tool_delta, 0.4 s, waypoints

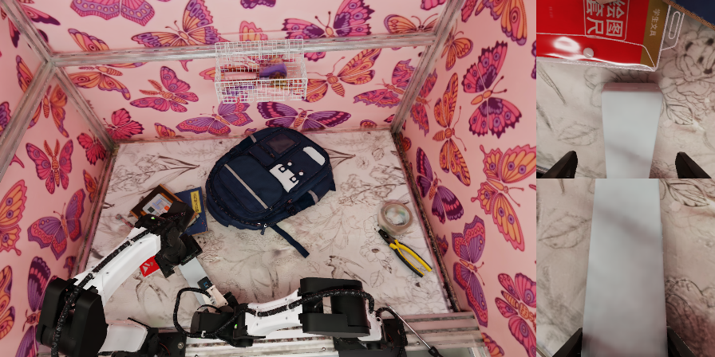R -183 964 185, -45 78 45, 79 11 61, 61. L -274 910 298, 0 100 0, 79 0 62, 76. Camera 983, -2 84 54, 100 3 0

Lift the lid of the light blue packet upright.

R500500500500500500497 L499504527500500502501
